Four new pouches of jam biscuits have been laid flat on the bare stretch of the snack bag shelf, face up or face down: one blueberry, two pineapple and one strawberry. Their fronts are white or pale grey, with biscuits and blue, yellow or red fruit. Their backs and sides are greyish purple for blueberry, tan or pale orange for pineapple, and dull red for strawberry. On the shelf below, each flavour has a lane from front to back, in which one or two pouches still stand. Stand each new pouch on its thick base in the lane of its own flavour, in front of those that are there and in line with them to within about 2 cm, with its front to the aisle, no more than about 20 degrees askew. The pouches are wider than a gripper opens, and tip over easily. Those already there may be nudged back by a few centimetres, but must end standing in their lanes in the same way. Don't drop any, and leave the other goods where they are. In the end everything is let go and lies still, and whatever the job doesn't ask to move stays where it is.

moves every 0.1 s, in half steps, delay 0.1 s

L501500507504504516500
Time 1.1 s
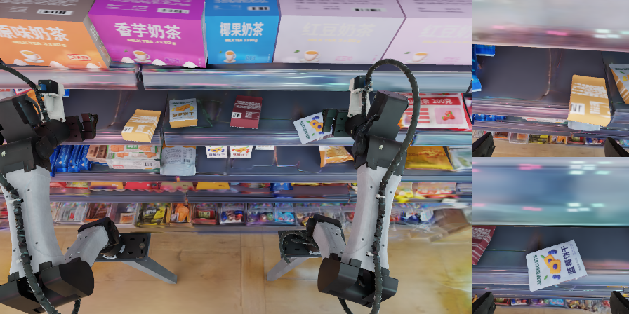C561 R576644366497554584600501503094 L398647360499558582600498502093

L503502514508506531500
L521508527513516548485
L534506539517524561485
L550508546521532568479
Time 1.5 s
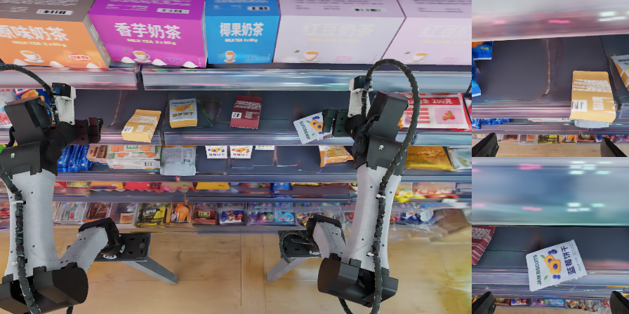C561 R576644366497554584600501503094 L402651362498558581599510495083

L558508549525534573487
L564518552525534576480
L568522557525532576486
L569518561527528577480
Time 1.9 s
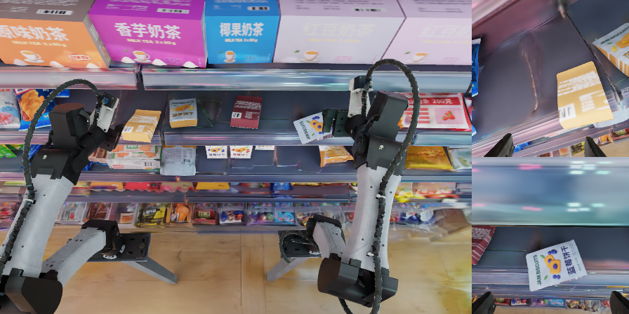C561 R576644366497554584600501503094 L416660367502554584586542471057

L572514564529526577487
L580500573532522577480
L586484581535520574487
L596476591537516573480
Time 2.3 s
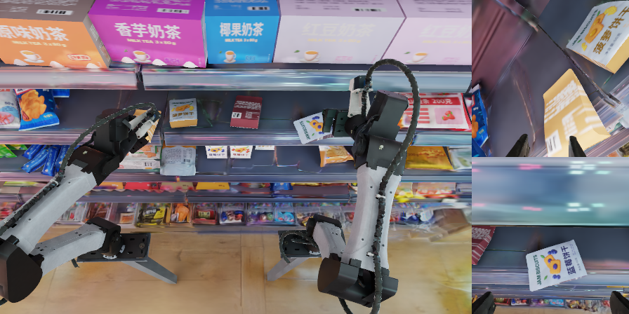C561 R576644366497554584600501503094 L432669375501550587555572458032

L601472597537512573486
L603476593535512566484
L601478589534510559491
L571486562527506540491
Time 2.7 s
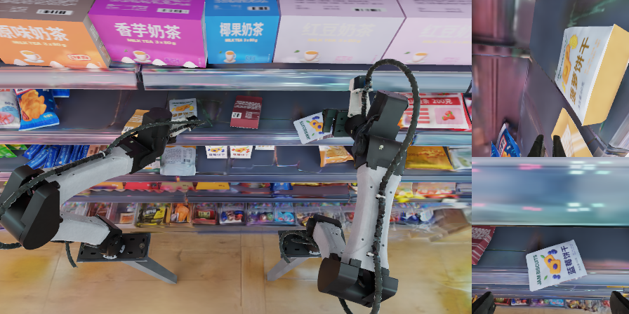C561 R576644366497554584600501503094 L450677387496544590516589458007

L549492542518504527500
L522478526515500510500
L512466521516498502500
L510464516513496496500
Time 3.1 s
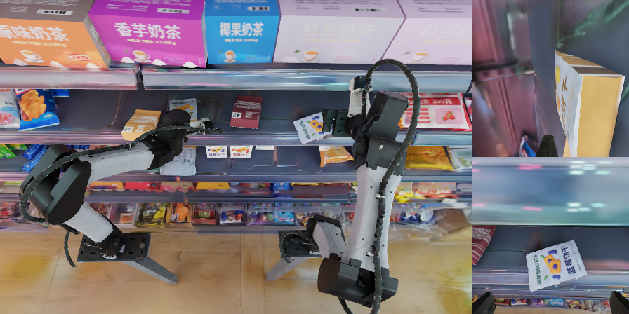C561 R576644366497554584600501503094 L457681392493539592498592460000

L510468513510496496500
L510472513510498496500
L508476512509498497500
L505482509507498496500
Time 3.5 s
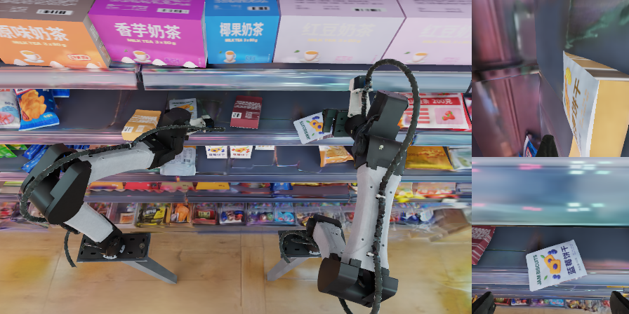C561 R576644366497554584600501503094 L458679393493537593499593463000

L506488506
L503492503
L501496501
hold
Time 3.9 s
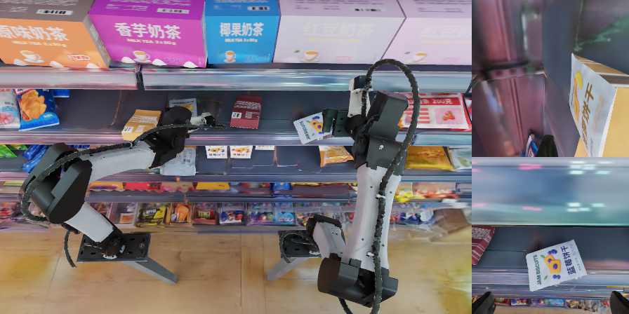C561 R576644366497554584600501503094 L458677394493534594500594466000

hold
hold
L503508511497502497500
L504512524496504496500
L502532542490506496500
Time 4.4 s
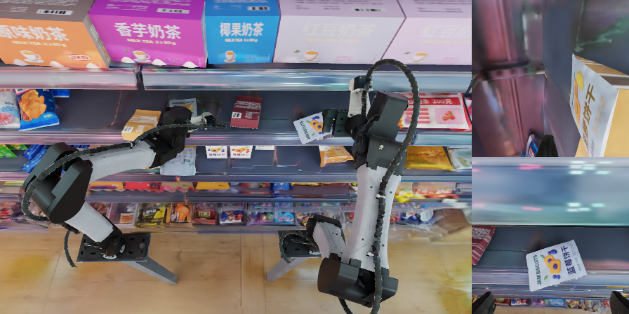C561 R576644366497554584600501503094 L459677395493534594500594465000

L497546555486506497500
L489560558480502497500
L489566552477502497500
L492564532477502497500
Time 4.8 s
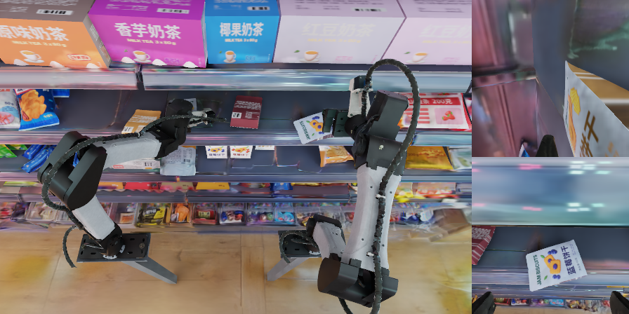C561 R576644366497554584600501503094 L458683403493540591501592460000

L494562517477502499500
L494564494474504505500
L495568480473506509500
L491578467470506512500
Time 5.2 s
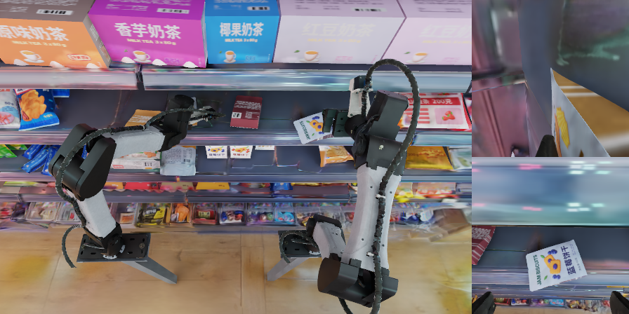C561 R576644366497554584600501503094 L458688408492545589502589455000

L488586456469506513500
L489584439470506515500
L486584425470504515500
L487584402469504516500
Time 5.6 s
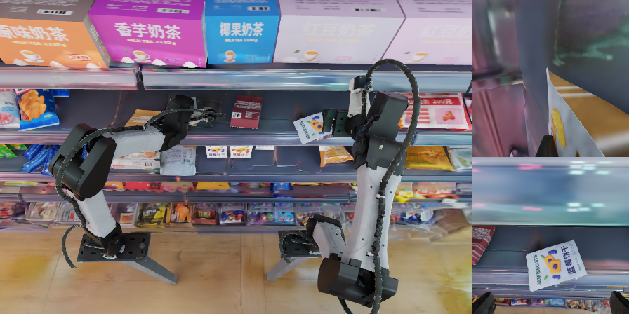C561 R576644366497554584600501503094 L458688407493545589502589455000

L486584389467506518500
L483586392467506518500
L477586400466504519500
L476578423470502518500
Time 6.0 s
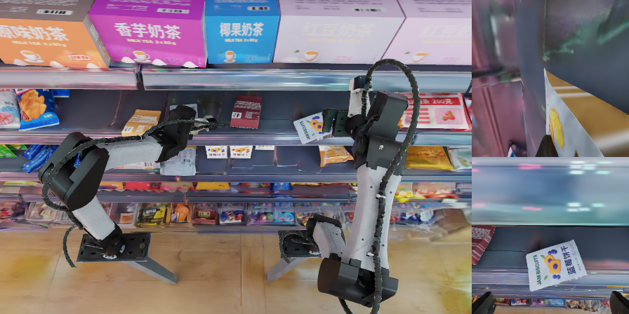C561 R576644366497554584600501503094 L460688397494545589502589455000

L476570440474500516500
R501504501500500494500 L477542461487500512500
R501506501502502487500 L478512477497500508500
R483512508501498477500 L475472491515498507500
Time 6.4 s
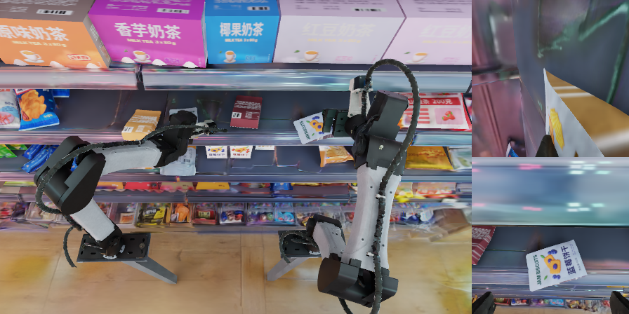C561 R576644366497554584600501503094 L460688394494545589502589455000

R464516515501492469500 L474434505531496506500
R437526524501484460500 L473426492534494506500
R423534532501482455500 L478424477534492504500
R410536530503480451500 L477458433520494503500
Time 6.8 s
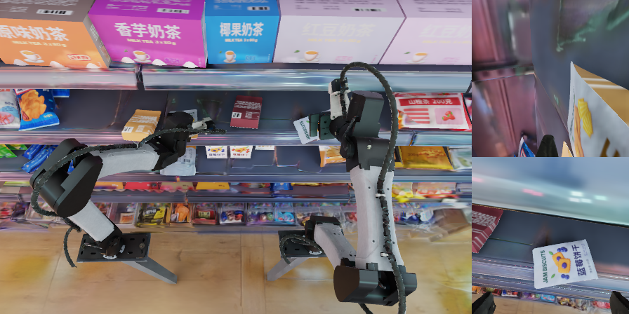C561 R565650368495558582598488514094 L458682394492534594500594466000

R407530530507482449500 L480492398507494504500
R402528527513482447495 L470510385491502505514
R395528526517482445495 L459514390483506502507
R384528520523482443500 L418488426478502494513
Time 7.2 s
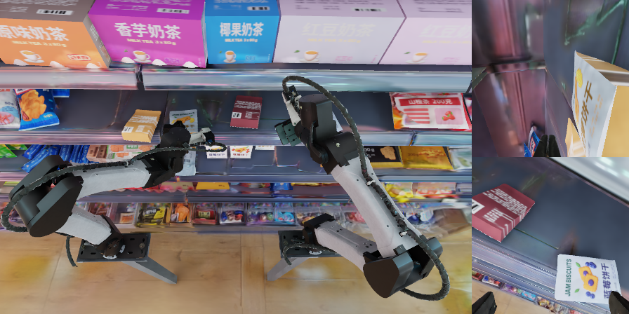C561 R544658370493560580587465534091 L458678380494529596499596471006

R375524517525482443500 L385470452475496488507
R365510515532484447500 L362468466471492484518
R361498517535486450500 L359474466468494484512
R358496514539486451500 L371476457466498485519
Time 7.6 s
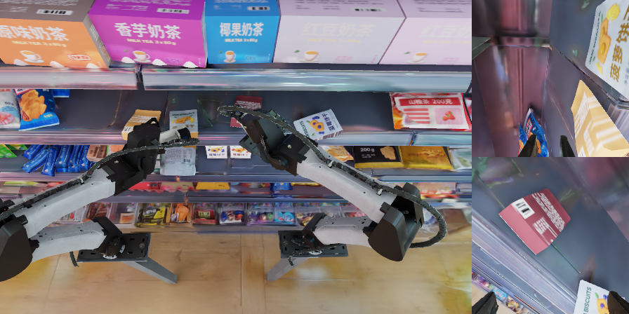C561 R520668370495557582563439547089 L439667374491533594511594468024

R357494512541486453500 L379476452466500485513
R357502507541488453495 L387480451465498484519
R356512502539488451495 L392486454466496482513
R356516500539490451500 L410488458475494485515
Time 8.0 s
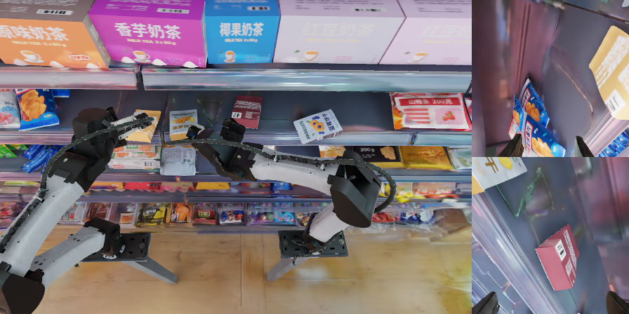C561 R494675369497547588536418545086 L414655370483541590525590464048

R356518497539490451500 L426486463483492485509
R363520493536492457500 L464494471488500490505
R369524487533492460500 L491500479493504493500
R405520488525496471500 L507510485493508496500
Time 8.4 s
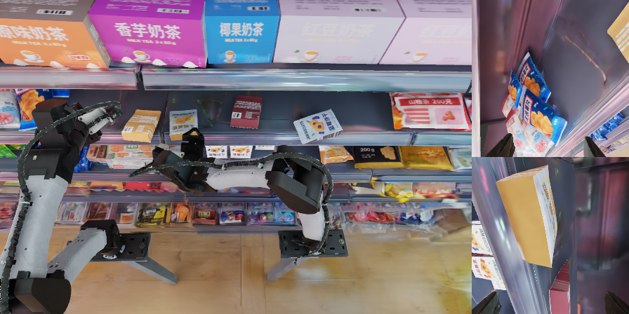C561 R469684367498534594508406534085 L399650367477546585535586463059

R438516493519500479500 L510516488492508497500
R475500499512504489500 L510514488493508498500
R490488504510506496500 L509510489496506498500
R497486503507504499500 L509510489496506498500
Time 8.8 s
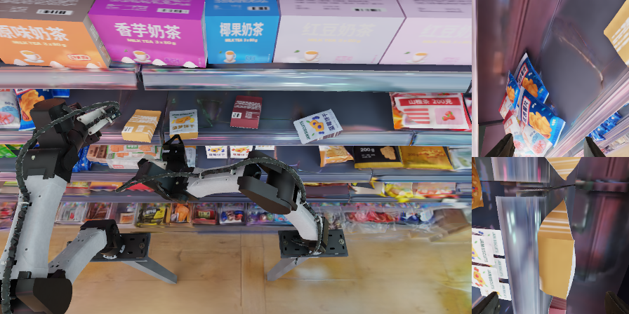C561 R459689366498529596496404529085 L400651366478548585535585461059

R500490500507504499500 L507508490496506498500
R500492500507504499500 L507508490496504498500
R500492500506504500500 L503506492
R500494500506504500500 L500504494
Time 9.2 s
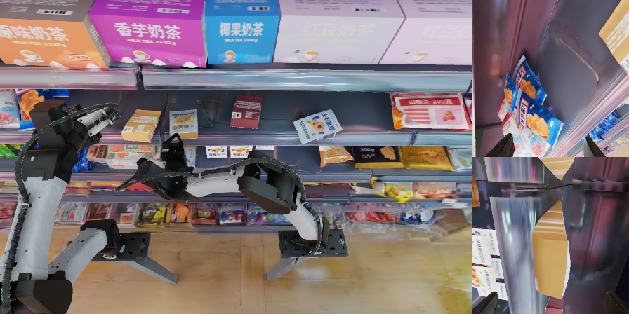C561 R459687366498527596496404527085 L400651365480549585534585459060

hold
R496500498
R496502498
hold
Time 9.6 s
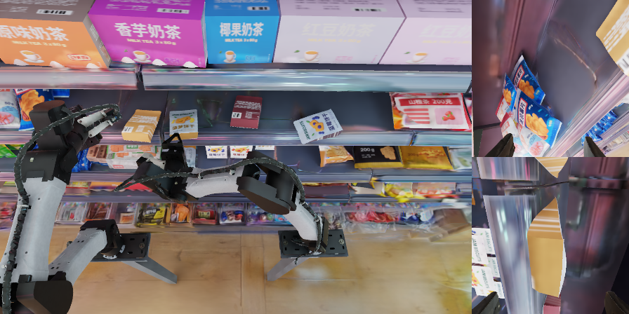C561 R459687366500525597496403525085 L401652365481550585534584458060

hold
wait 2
R494504511499498501500
R488510522497496503500
R486518538498496504500
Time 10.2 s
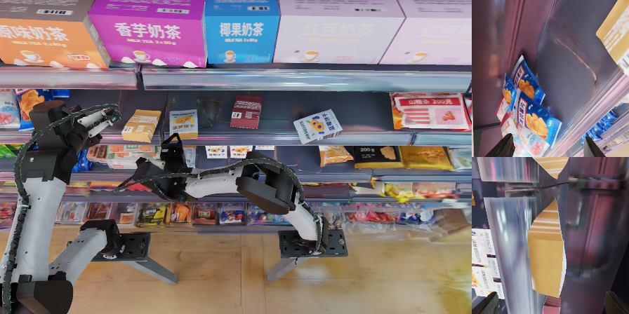C561 R458687366499525597496403525085 L401652365481550585534584458060

R485524551497494506500
R491522563496496504500 L500504500
R494518569 L503506500499500496500
R494508564497496503500 L506522497492498486500
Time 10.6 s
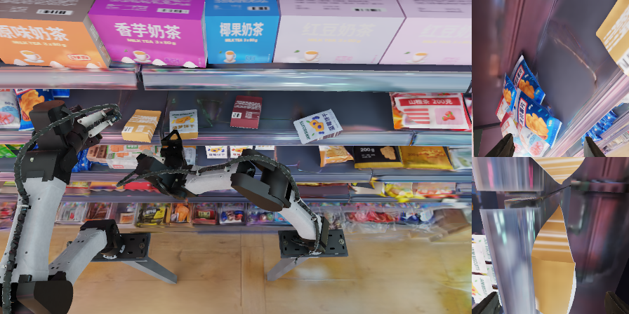C561 R457690372499525597497403525085 L401652365481550585534584458060

R495504555 L507538496486496477500
R495504538497496503493 L513564485474490458500
R495504527497496503493 L520580475466486444500
R491504511497496503486 L528600462456480431500
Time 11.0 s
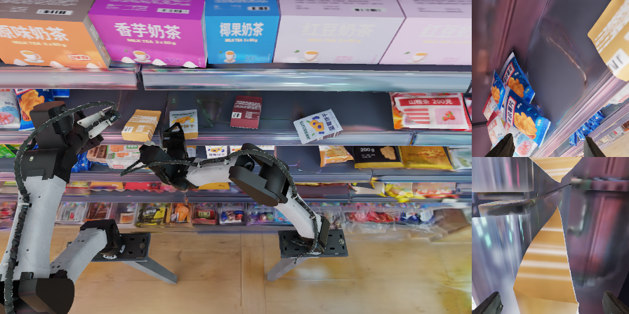C561 R458691380500525597497403525081 L401656364484556581544578455060

R489504503496494504486 L534612454451476425500
R496504501497496503486 L539616446448474422500
R503504503497498500486 L545616437447474421500
R504506504497498500486 L548608437444472421500
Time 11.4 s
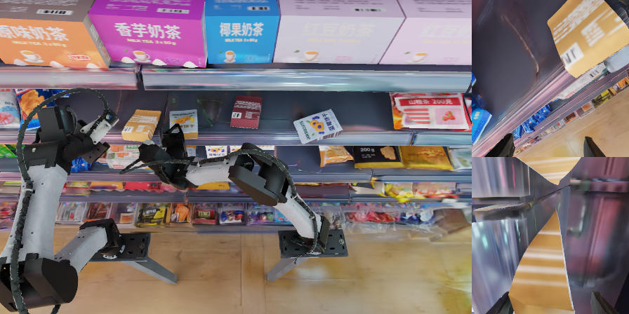C561 R457691380500524597498403524061 L403671359497576565572547448060

R504506504497498500486 L551598440444472421500
R504506504497498500486 L549586447445470422500
R504508504496498498486 L548582449447468424500
R507492496497500500486 L546576453445466425500
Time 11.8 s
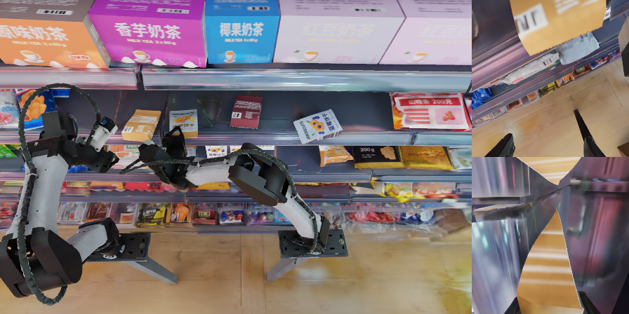C561 R457691380500524597498403524041 L407686352517588544589505455060

R507474487497502503486 L548570457447466427500
R513460471498502504486 L548564460444464429500
R518446455500504506493 L549558462442462431500
R520444417501502507493 L550550463439462431500
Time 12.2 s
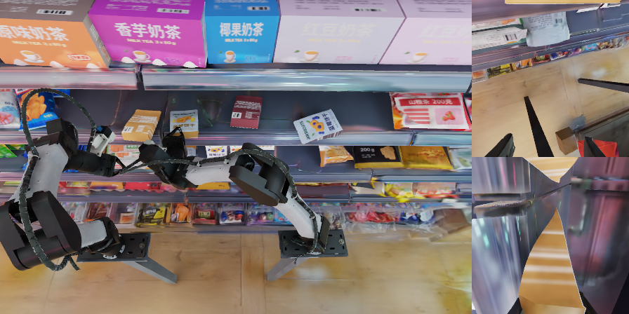C561 R458690379500526597497403526038 L410698347539588526591466477060

R524444386504500513493 L553544463438460432500
R515464359497492525490 L562534463435462432500
R503484347489486541490 L569526462432464432500
R489516361476480556490 L577512462429466432500
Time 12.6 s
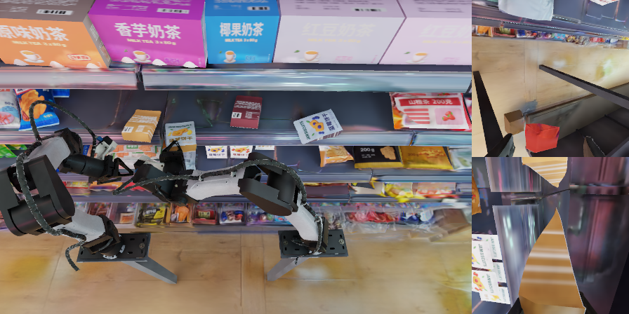C561 R457687360493527596500404527038 L415706344560579512579439507060

R480544375464474570490 L584502461428468433500
R480588403452472568490 L587496464429470435500
R478616422445470567490 L586496468429472438500
R479610437446472560490 L567498475440476446500
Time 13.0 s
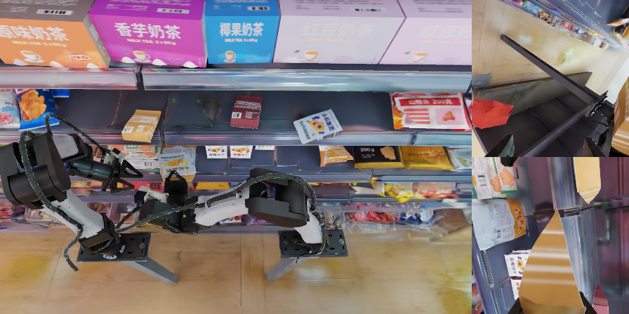C561 R456699340473539588516412544038 L424711341579561501556427538060

R476598443451472553490 L550498483450478456500
R467556460465480544490 L531490487465484470500
R465524472477486536490 L524486488476490478500
R469498485487492527490 L520484486482494484500
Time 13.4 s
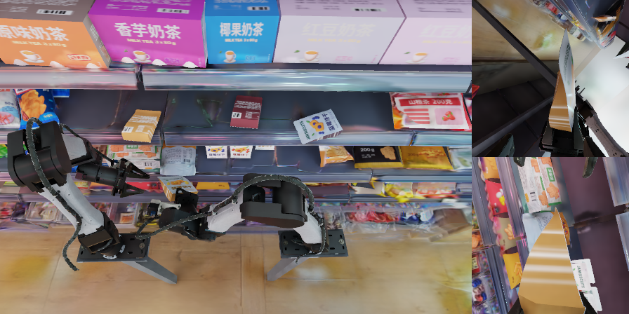C561 R456716334456550575524426563038 L430713340588547498540427555060

R480488491491496520490 L519484485483496488500
R489494494494498514490 L517486483483496488500
R494496497496500510490 L516486482483498488500
R497498497496500507490 L515488483485498490500
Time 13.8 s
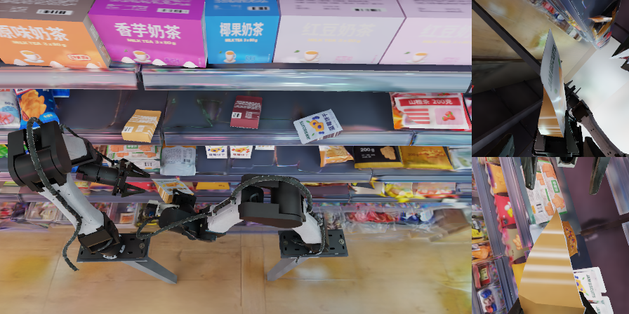C561 R453715332451549572527430566038 L430712341589545499538427557060

R500500497497500506490 L510490485487500493500
L507494490492500494500
L504496493
R499496501
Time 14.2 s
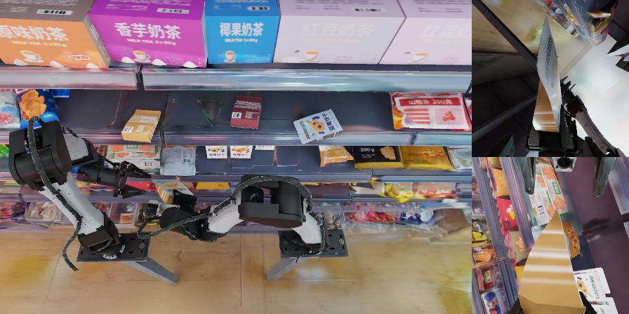C561 R453715332450549571529432567038 L432711339591542497534429561060

R499496501
hold
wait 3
L504510507504498502500
L508518514506496500500
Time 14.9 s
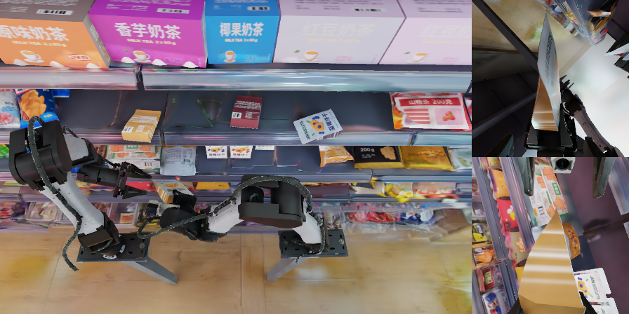C561 R453715332449549571529432568038 L432711338591541497534429562060

L521530522507494502500
L528536529507494502500
L539532526510494502500
L543526528513494502500
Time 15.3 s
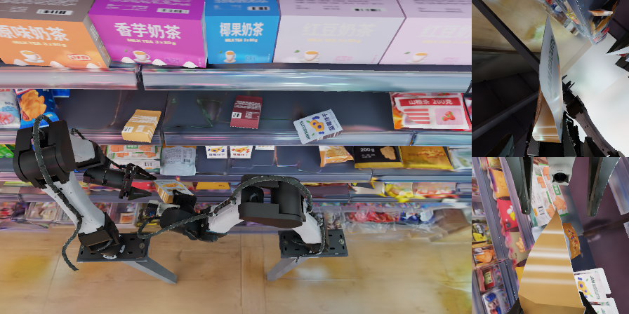C561 R453715332449549571529432568038 L437714339591541497534429562060

L541518519511496500500
L535510519511496500500
L519502523511496500493
L509498521511496500493
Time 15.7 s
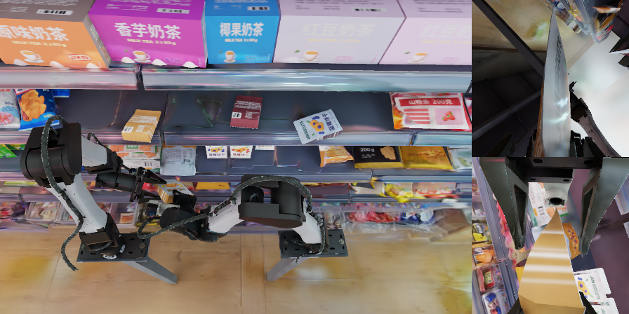C561 R453715332449549571529432568038 L444718337591541495535430562058

L501500518508496500486
L498504513504498502486
L498502513504498502486
L495502515507498502486
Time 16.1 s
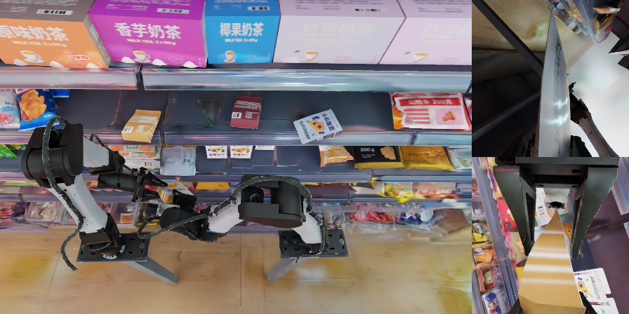C561 R453715332449549571529432568038 L445718337591541495535429562040

R506494500501502499526 L495502515507498502486
R513492499501504499526 L495502515507498502486
R523482489501506499518 L497506520510498502486
R534474478501508499500 L499508523513498502486
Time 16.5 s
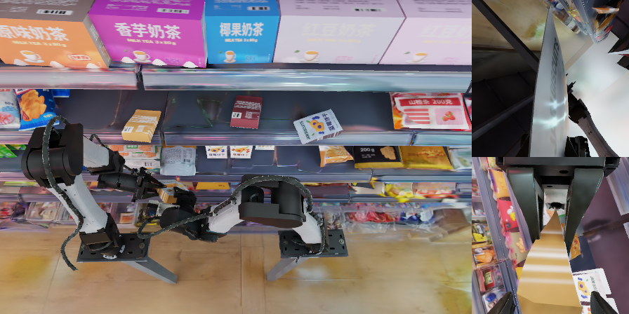C561 R453715332449549571530432567063 L445718337591540495534429562023

R558474459497512497500 L506518533525500501488
R576478447494514494500 L515526541538504499493
R603482440484522498500 L527538546551508496493
R624484439479530504500 L536544552562512490493
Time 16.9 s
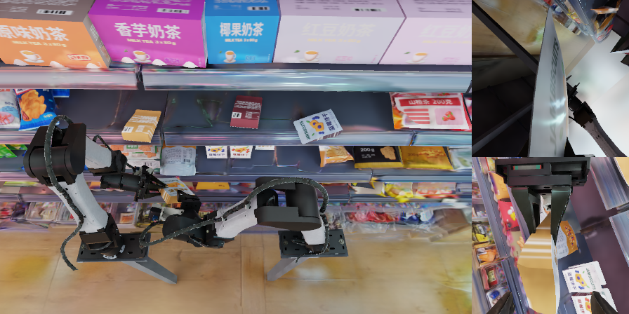C561 R459708325450549571533434568063 L446722339591542497537424554022

R647484443473540515500 L543548553568516487490
R664484449470546523500 L545548556574518485490
R675486471471554525500 L548550570584520489490
R677486491474558525500 L552552583589520492490
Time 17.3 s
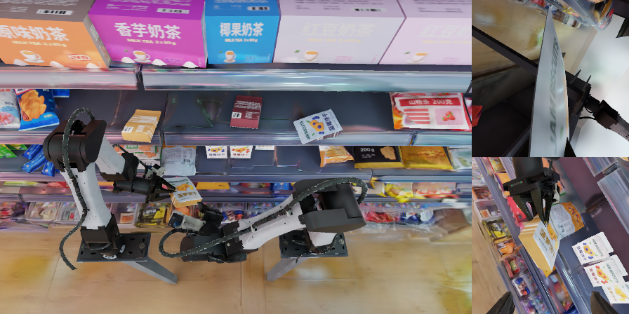C561 R477702313453554570549450572063 L453732340592539496539414532022

R661474523473564518500 L564548591595522495490
R646464546473564509500 L576546596598524495490
R629460568472552491500 L594540604603524495490
R614458579467540477500 L605538610605522494490
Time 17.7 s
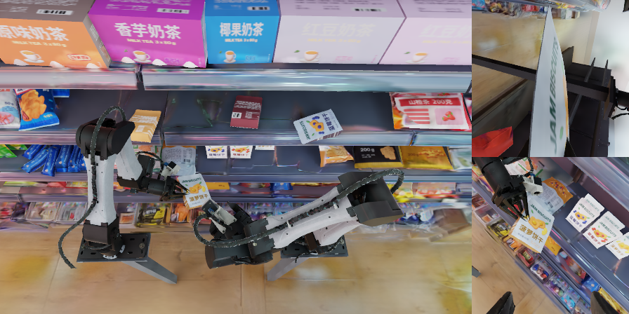C561 R497695314463560572573471562063 L463744345592539494539408497022

R589460584467514477500 L620528617609520490490
R566464578468490481500 L630518625612516487490
R551476579485470484500 L636504636615508484490
R535482580502458487500 L635492639615500484490
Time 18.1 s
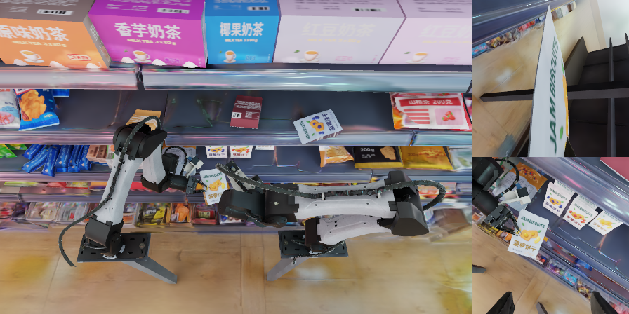C561 R510685331474570567583481552063 L481755356592539494533418454022

R522494590516454485500 L630478642613488488490
R515500599523456481500 L624468641612478493490
R513510595517462481500 L614466631609468504490
R515520585510466479500 L608470624603462512490
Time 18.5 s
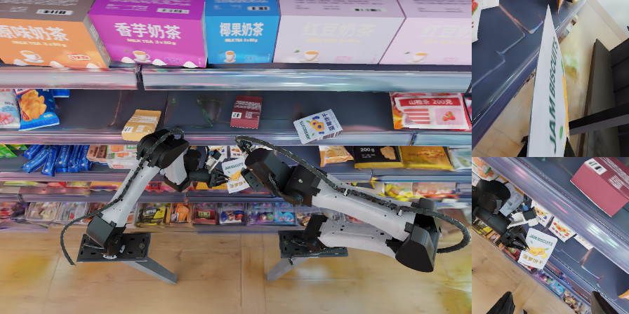C561 R518682349471567568577475558063 L502759371592538509530446421022

R510518554505474485500 L604472608596460522490
R506512527502482490500 L602474601588460529490
R496506504500486497500 L598472589576466527490
R494508497499490499500 L594468579565472524490
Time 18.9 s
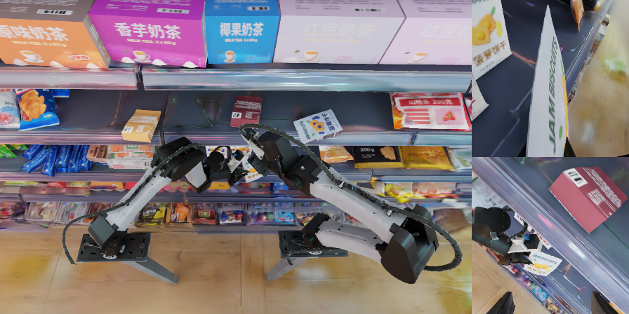C561 R522682359470566569571467562063 L521760381585541533542486410022

R496510496497492500500 L562468565548478512490
R499512496496494498500 L536468552534482504490
R500512497 L510470543523486498490
R500512497 L500470541519486493490
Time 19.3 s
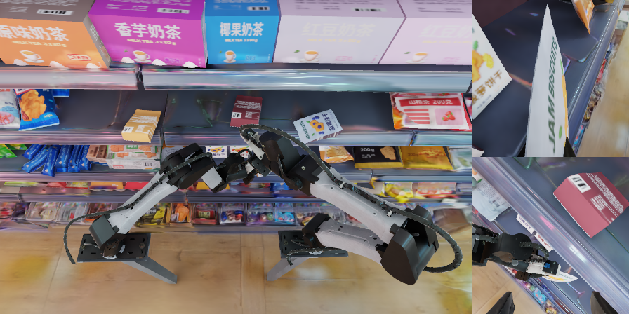C561 R522682359468565569570467564063 L533760384579544543544507411022

R500512497 L505460540519488488490
R500512497 L509452538519490485490
R500510497 L512448538519490482490
R501508499 L512448538519490482490
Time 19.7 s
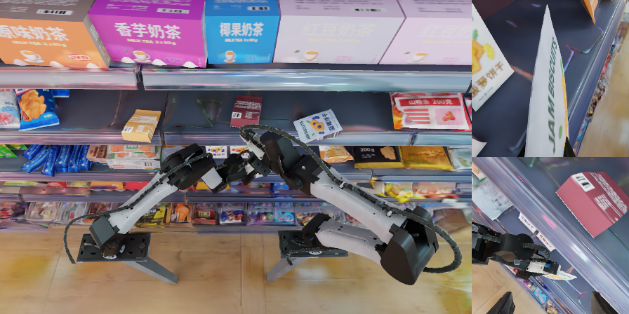C561 R522683358467566567569468565063 L532762384577546544545509411022

R501504499 L511450534517492483490
L508454528516494485490
L505462520512496486490
L505470514509498489490
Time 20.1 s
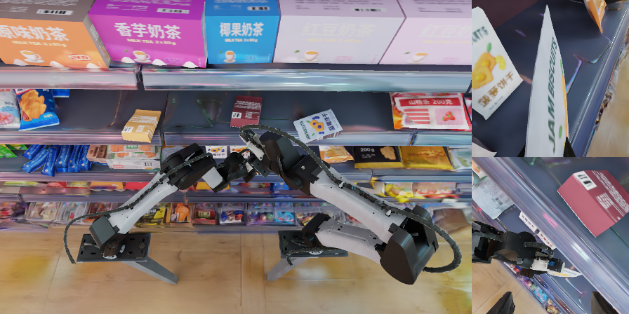C561 R522683358467567567569468565063 L533759387577542548548511413022

L505478509506500492490
L504488502
L504494499
L502500496
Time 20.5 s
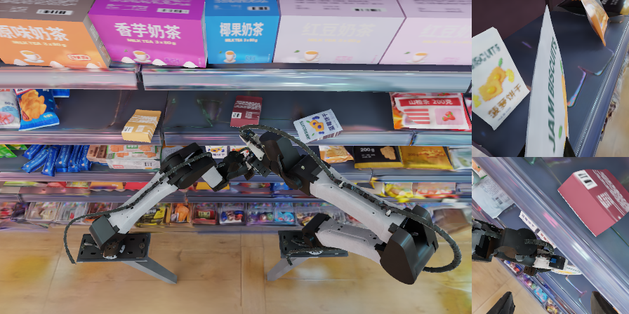C561 R522683358468567567568468565063 L533755389578536550550512414022

L500504497
L500504497
L500504497
L500504497
L500504497
L500504497
L499504499
L499504499
L498512504498502504490
L497522511497504506490
L502526523497504508490
L505530531497502508490
